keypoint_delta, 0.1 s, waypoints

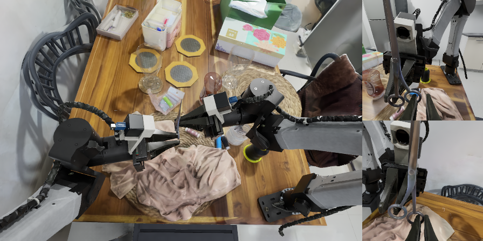R 31 387 194, -98 1 -19, -19 -16 97, 7. L 17 381 146, 98 0 20, 20 -1 -98, 14. Camera 596, 8 89 45, 100 -9 0

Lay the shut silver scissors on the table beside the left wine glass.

R500500499499501509502503495 L505501501499499508500499499
